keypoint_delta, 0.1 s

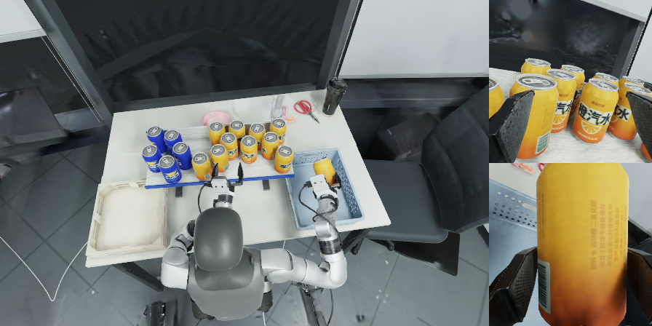R 286 871 503, 22 29 93, 82 -57 -2, 66. L -67 796 509, 7 -20 98, 97 -20 -11, 77. Camera 1070, -1 84 55, 100 2 0

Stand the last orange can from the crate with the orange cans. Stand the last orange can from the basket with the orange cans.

R464469472488410519448446513 L448496490472445492471476487
